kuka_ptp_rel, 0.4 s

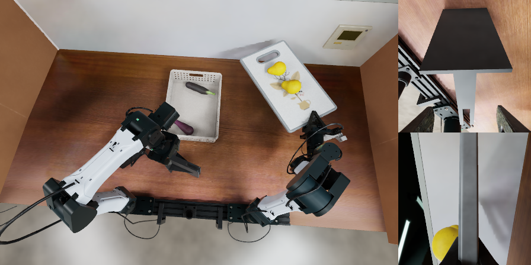R joints -43 103 30 75 -41 93, 377 -446 194, 100 -3 3, 3 2 -100, 10. L joints -35 80 73 -79 17 -105, 174 73 200, -12 -28 -95, 94 -35 -1, 50. Camera 6 -33 945, 33 2 -94, 7 -100 0

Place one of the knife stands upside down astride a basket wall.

R: GRIP(0.0)
L: PTP_REL {A1 -3.53, A2 0.01, A3 -10.31, A4 12.14, A5 -0.31, A6 -3.80}
L: GRIP(48.9)
